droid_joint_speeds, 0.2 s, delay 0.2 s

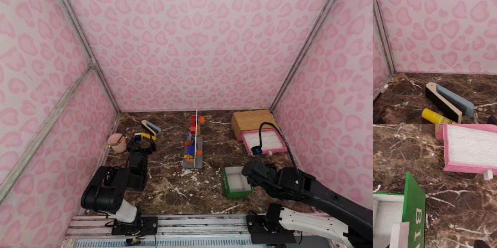R joints 58 49 56 -76 40 41, 171 -232 218, 67 -13 -73, 7 -97 23, 65. L joints -7 89 15 75 -15 3, 375 301 172, 99 15 0, 15 -99 -5, 91. Camera -114 59 873, 64 1 -77, -1 -100 -2

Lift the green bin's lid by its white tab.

[-1.48, -0.30, 0.03, 0.06, -1.15, -0.98, 0.28, 0.00, 0.00, 0.00, 0.00, 0.00, 0.00, 0.00]
